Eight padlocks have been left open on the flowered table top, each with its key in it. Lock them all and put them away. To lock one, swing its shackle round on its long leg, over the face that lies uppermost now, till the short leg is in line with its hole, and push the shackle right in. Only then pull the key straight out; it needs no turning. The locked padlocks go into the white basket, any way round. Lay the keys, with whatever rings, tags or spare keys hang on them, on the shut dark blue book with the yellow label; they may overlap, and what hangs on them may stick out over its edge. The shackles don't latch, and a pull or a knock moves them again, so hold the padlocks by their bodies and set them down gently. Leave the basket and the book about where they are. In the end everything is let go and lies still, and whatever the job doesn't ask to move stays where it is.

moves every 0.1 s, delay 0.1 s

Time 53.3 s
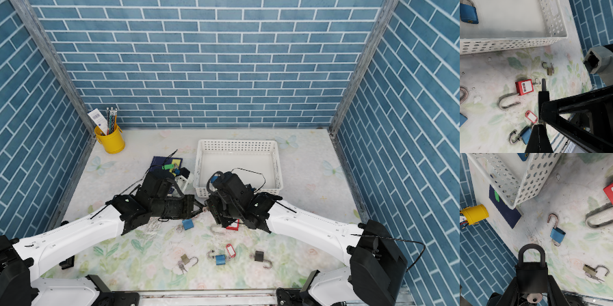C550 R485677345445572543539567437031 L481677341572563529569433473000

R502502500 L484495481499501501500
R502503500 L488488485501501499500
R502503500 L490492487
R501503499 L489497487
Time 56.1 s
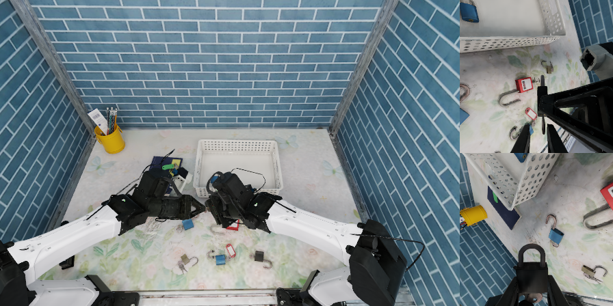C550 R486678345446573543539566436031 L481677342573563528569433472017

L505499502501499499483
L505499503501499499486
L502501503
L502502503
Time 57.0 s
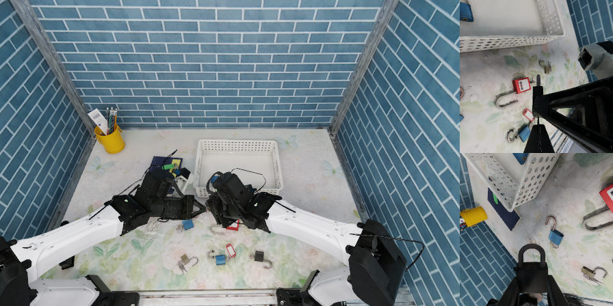C550 R486678345447573543539566436031 L482676342574562528568432472001

R498499498 L500501502
R498499498 L500501502
R499499498
R499499499
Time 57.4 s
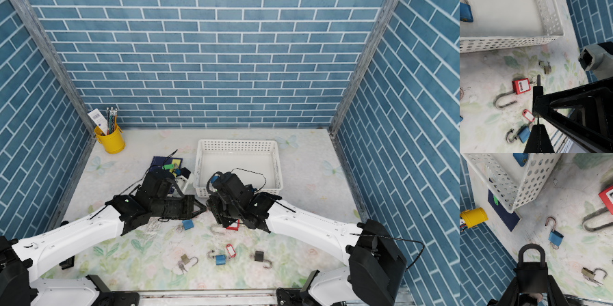C550 R487678346448573544539566436031 L482676342574561528568432472001

R498499499
R498499498
R498499498
R498499498
R498499498
R498499499
R498499499
R498499499
R498499499
R498499499 L499501500500500501514
R498499499 L499500500500500501507
hold
R502500502 L501497497
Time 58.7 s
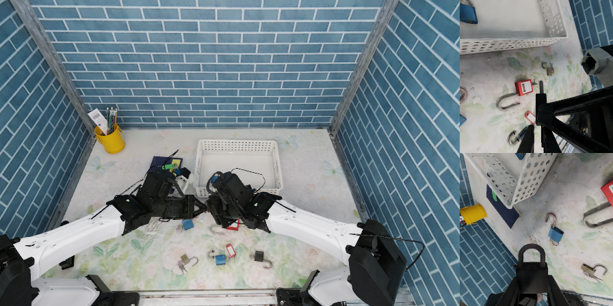C550 R485678345445573541539566436031 L482677343573562530569433472007

R503500503 L500498496
R503500503 L500498496
R503500502 L500498496
R502500502 L502500496
R502500502 L503501497
R502500502 L503501497
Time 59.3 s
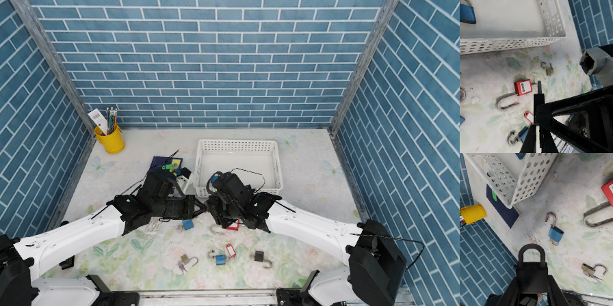C550 R485678344445573541539566436031 L482677342573562529569433472007

R502500502 L502501498
R502500502 L502501499499501499493
R502500502 L502501499499501499493
R502500502 L501502499
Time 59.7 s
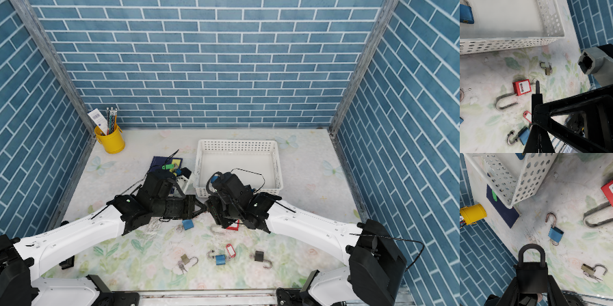C550 R485678344445573542539566436031 L483677342573562529568433471002

R502500502 L501503499
R502500502 L501502499
R502500502 L501503499
L500502499
L500502499
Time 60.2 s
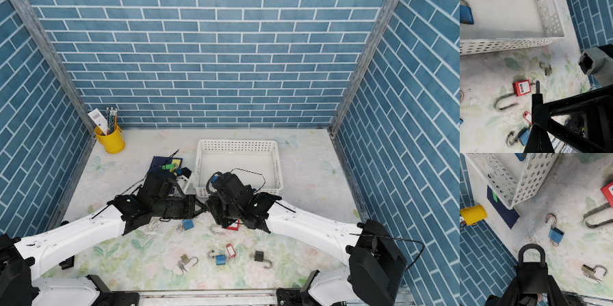C550 R486678345446573542539566436031 L483677343573562529568433471002

L500502498
L500502498
L500502498
L499502498
L500502498
L499502498
L499502498
L499502499
L500502498
L500502498
L500502498
L499502499
L499501499
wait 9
L496501494499500501499
L492501490498500502499
L487500485498500502499
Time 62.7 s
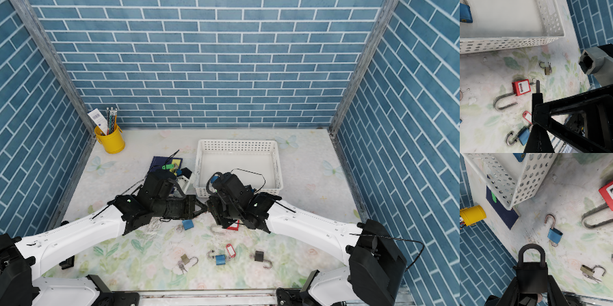C550 R486678344446573542540566436031 L483677342574561529568432471002

L483499483498499503499
R500499501 L485496484499499501499
R500498502 L487494487501499500499
R502502499 L492488495504499498499
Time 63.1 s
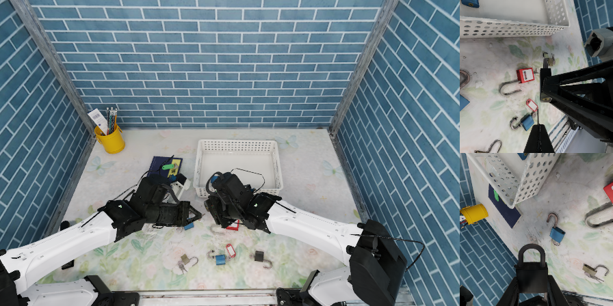C550 R485676345444571544538568438031 L477680335571567524571434475002

R503507497498500498490 L497478501507499496499
R503508497497500498490 L501477506508499495499
R503507497497500498490 L504479508508499495499
R503507497497500498490 L505480510508499495499
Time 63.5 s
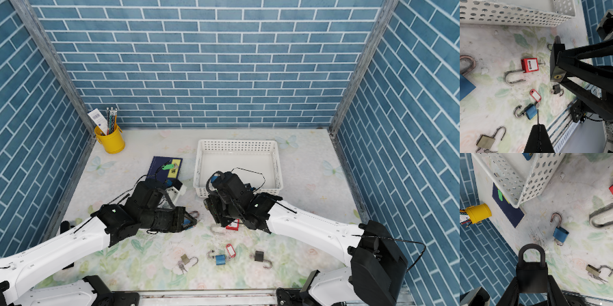C550 R485676345444570544538569438031 L475679332570567523571434476002

R503507497497500498490 L505480510508499495499
R502506497 L505480510508499495499
R501505497 L506480510508499495499
R500504498 L506481510508499495499
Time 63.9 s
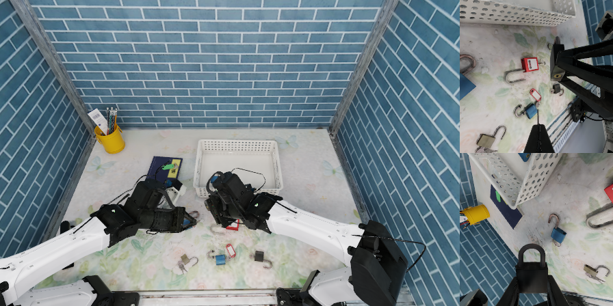C550 R486677345446572543539567437031 L475679332571567524571434476002

R500503499 L505483510507499496499
R499503499 L504486509506499497499
R499502499 L503490507504499498499
R499502499 L502492505503499499499
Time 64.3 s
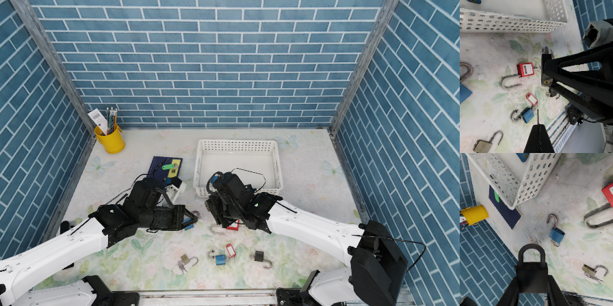C550 R486677345446572543539567437031 L476676334573563527569433473002

R499502499 L501495504
R499502499 L500498502
hold
hold
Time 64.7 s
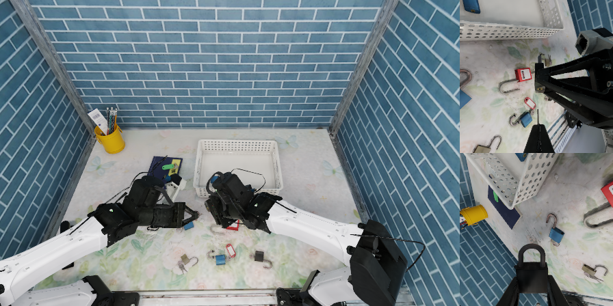C550 R486678345446573542539566436031 L477674335573562529568433472002

L499502499
L500502499
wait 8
R504502511502498496490 L491506508500499501499
R508504521504495491490 L482510515500497502499
R516508542507486479490 L466519530500492504499
R520505557510478469490 L455529539499489507499
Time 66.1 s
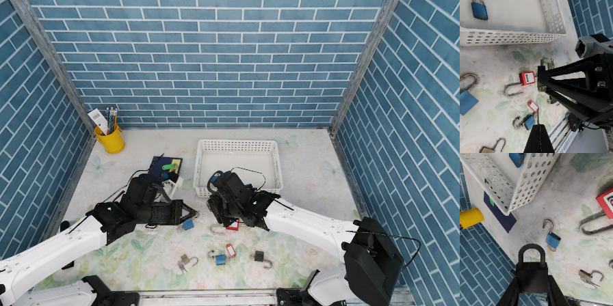C550 R488681348450576541543564436031 L473674339571562533570433474002

R522502566511467462490 L446537546497486509499
R525505563509459457490 L443541547497485511499
R529511557503453454490 L443539548497484511499
R533516553498450453490 L443535551498483511499
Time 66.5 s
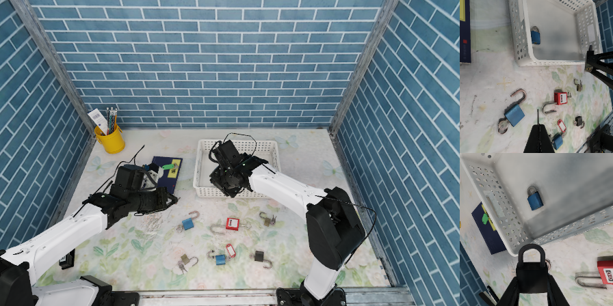C550 R492683372466586538575549456031 L455684354557569543579440491002

R534525544494452458490 L443531555499483511499
R535533534490454462490 L442525560500483511499
R531542514489462470490 L447522558500485509499
R524546503489469477490 L452522553500487508499
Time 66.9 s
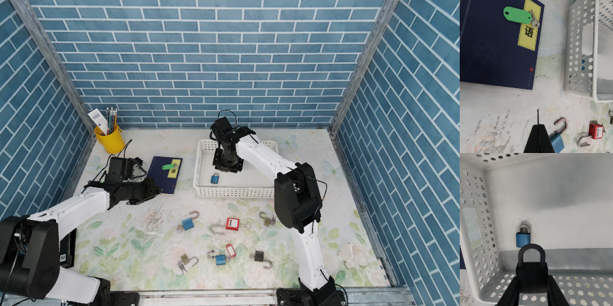C550 R499693393488596525599514496031 L434696373538578550586450513002

R517544493491479484490 L465525542500491506499
R510538495495487491490 L476527535499494505499
R506531498499492495490 L489524524500498503499
R505529499500495496490 L497520518
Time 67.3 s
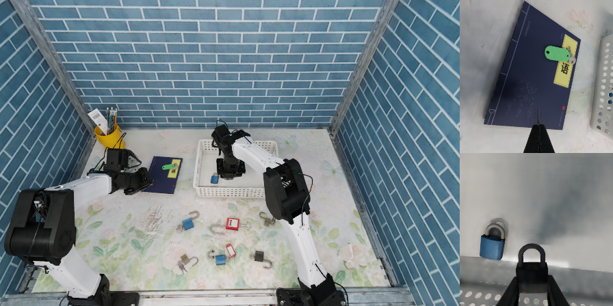C550 R502707390495599516599503512031 L426704385530581551587454521002

R504523502501497497490 L499512510501500501524
R503518503501498498490 L499506507501500501524
R503512502500499498514 L499503505501500501517
R504508500500499497512 L499503503
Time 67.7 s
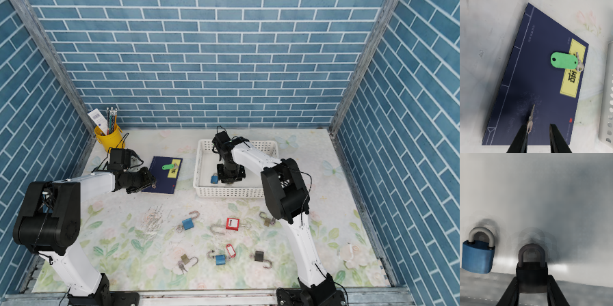C550 R502712391495598517599503513031 L426705387530580552587455520024

R504506499499499497511 L499505501
R505506498499499497500 L499506500
R506506496498499496500 L500506500
R506506496498499496500 L500505499
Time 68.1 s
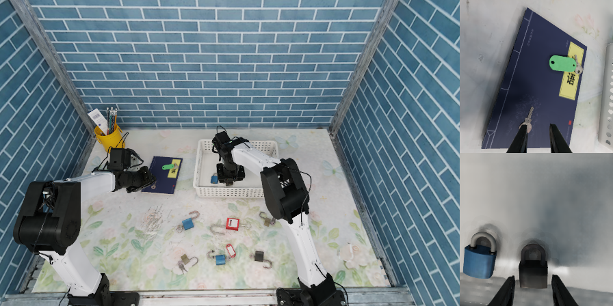C550 R502712392494598518599504513042 L426706387530580552587455520024

R506506495497499497500 L500502499
R505506495497499497500 L500500500
R504504495497499498500
R503502497
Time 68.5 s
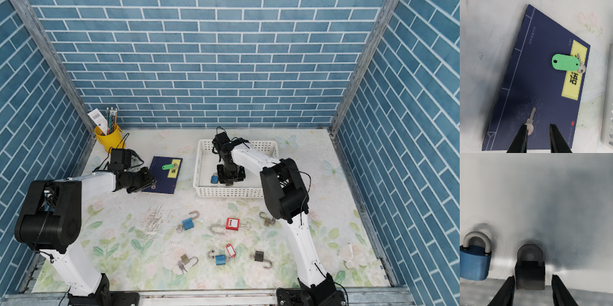C550 R503713391496599517599501514042 L426707387529580552587455520024

hold
hold
R500499501
R500498502
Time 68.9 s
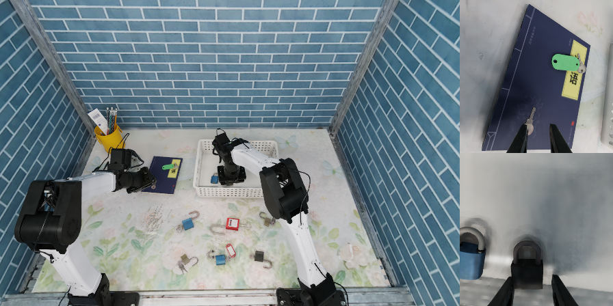C550 R503713391497599516599501514042 L426707387529580552587455520024

R499498502
R499498502
R499498502
R499498502
R499498502
R499499502
R499499502
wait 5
R499489500 L498489497
R499477500 L497478494
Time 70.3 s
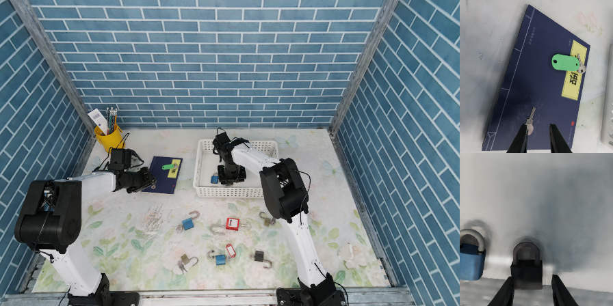C550 R503713391497599516599501514042 L426706387529580552587455520024

R499458499 L499465484501501500500
R500444497500498500500 L500452474503502501500
R498439489498489497521 L510452455506505502500
R495440482497480495521 L520462436506507502500
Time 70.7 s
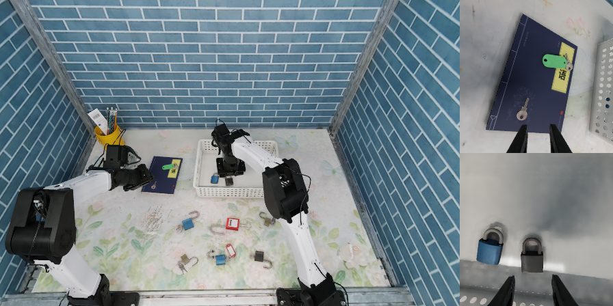C550 R502702393496598518599502515047 L426696385529579555587455518024

R485454466495469492511 L528481419506510502500
R475472451493461488500 L533489415507512501500
R463496437490451485500 L532490419509511498500
R457506434491444484500 L530488423510510495500
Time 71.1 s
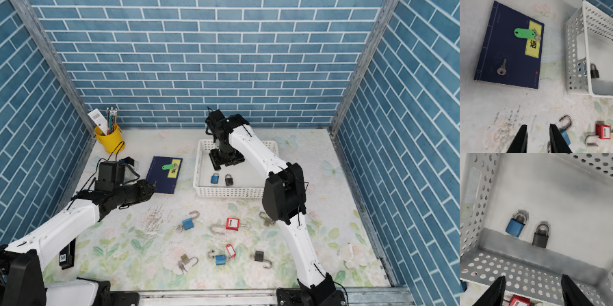C550 R496686388495598517591498541063 L435686361536572559589455501024

R458512438492440485500 L530487425509509492500
R462514443493439486500 L529490424507508490500
R463513447494439487500 L526494430504505490500
R462511448495438488500 L520499437500502491500
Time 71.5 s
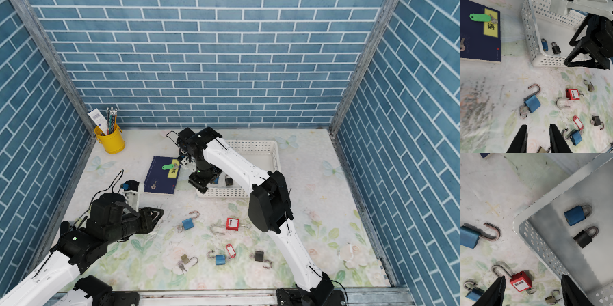C550 R479689367500600508546493588063 L450677334555556562582448475024

R459512447497439491500 L510505455497497494500
R459515445499440493500 L501510470496493497500
R468521454498449493500 L493513489496490500500
R477528465498458493500 L489512500497489500500
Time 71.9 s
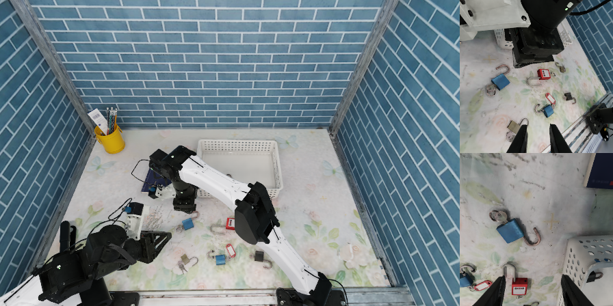C550 R465694351503600507489494599063 L457675319563552558576443469024

R489530482496469492500 L489511505498491501500
R498534492495477490500 L491510504498494501500
R503525497496485491500 L493509502498496501500
R505512496497491494500 L494509501498496500500
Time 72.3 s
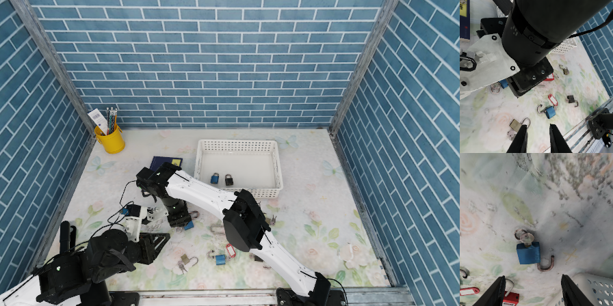C550 R461704347508600505463498593063 L456675320559553561578443474024

R506499495498495497500 L495508501499497500500
R504494496499497498500 L497504500
R504494496
R504494496
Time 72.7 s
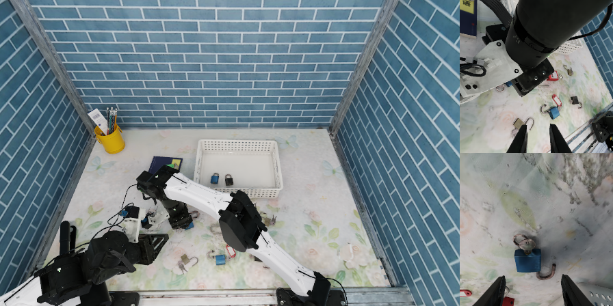C550 R461704347509599505460499592063 L454677320557554562579443477024

R505497495
R504498496
R502498498
R501498499
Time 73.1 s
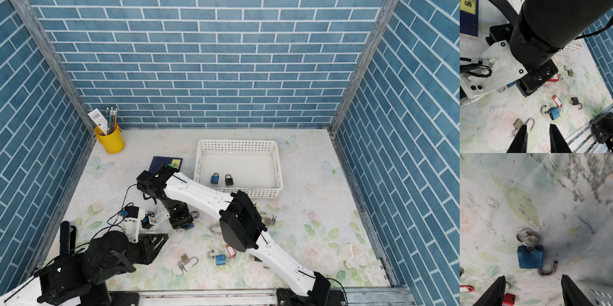C550 R462704347511599504459501591063 L454677320557554562579443477024

hold
hold
hold
R499498500
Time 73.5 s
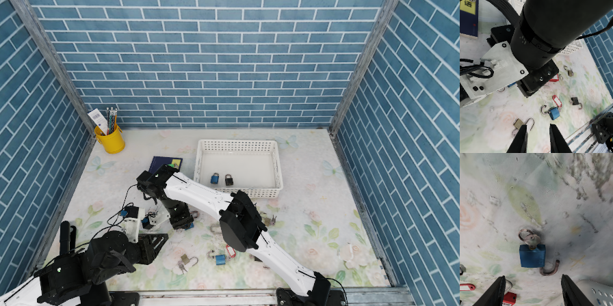C550 R463704346512599503459502591063 L454677320557553562579443477024

R499498500
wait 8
R502507500
R504515501501500499500
R504522501502500498500
R500525503
R498522504
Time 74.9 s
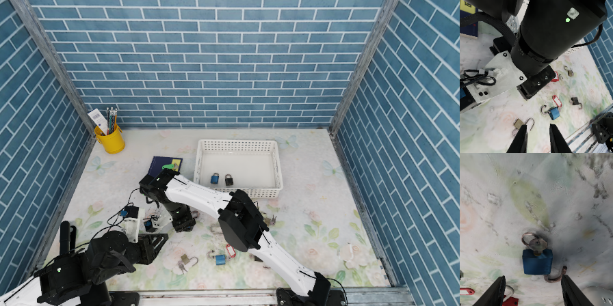C550 R465710345515599503459503591063 L454677320557553562579443477024

R496517503
R494507504502501502500
R496504503
R497502501
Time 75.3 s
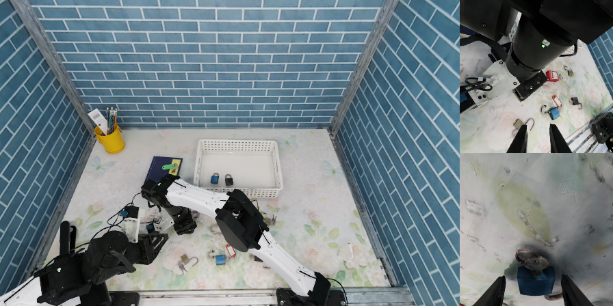C550 R465714346514599504459502591063 L454677320557553562579443477024

R498502501
R498502501
R498502501
R498502501
R498502500
R498502500
R499502500
R500502500
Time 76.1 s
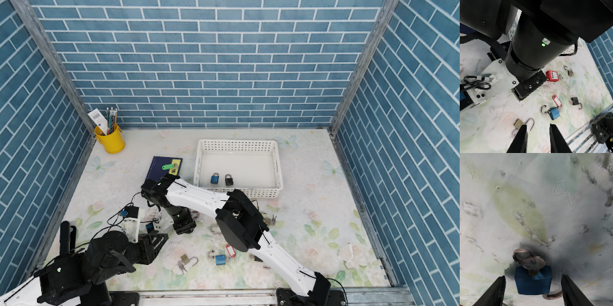C550 R464714346514599505460501592063 L454677320557553562579443477024

R500503499
R501504499
R501504499
R501503499
R501503499
R501503499
R501503499
R501503499
R501503499
R501502499
hold
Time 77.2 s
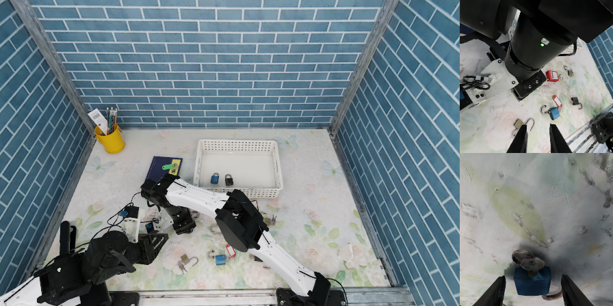C550 R464714346514599505460501592063 L454677320557553562579443477024

hold
hold
R501501500500500500460
R500501500500499500460
R501501500500499500460
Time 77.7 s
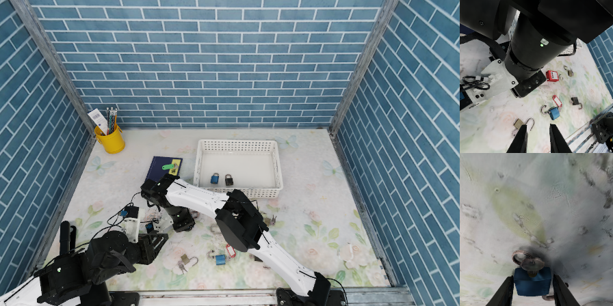C550 R464714346513599505460501592035 L454677320557553562579443477024

R501501499500500500466
R501501499500500500466
R501501500500500500466
R501490500
R501480500
R501471500500512505490
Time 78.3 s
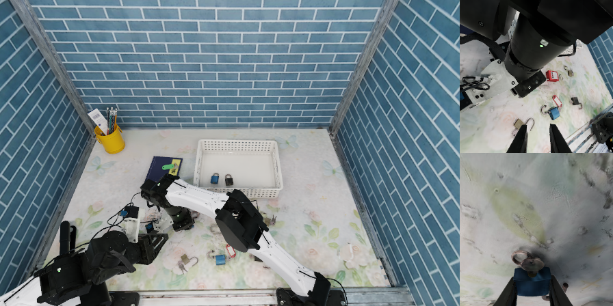C550 R464714346514599505460501592035 L454677320557553562579443477024

R500464500501524510490
R503459500501541516490
R503449500501554523490
R502442504501563529490
